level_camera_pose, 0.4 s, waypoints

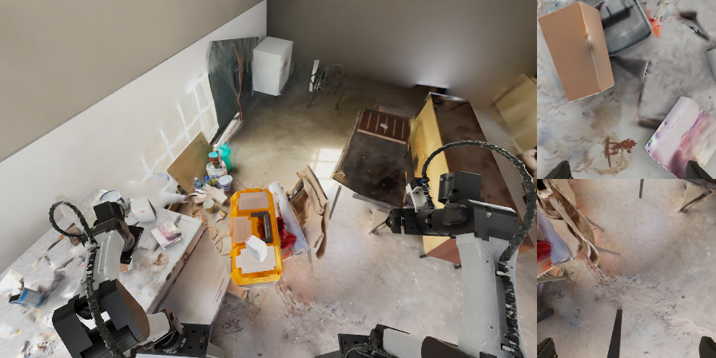R 398 547 316, 3 88 48, 100 -1 -5, 93. L -469 728 321, -33 91 24, 13 -21 97, 74. Camera 865, 1 75 66, 100 -1 0
R600637329503588548600499495093 L383682330467591524513479597074

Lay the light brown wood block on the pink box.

L372679316462584539476451584076
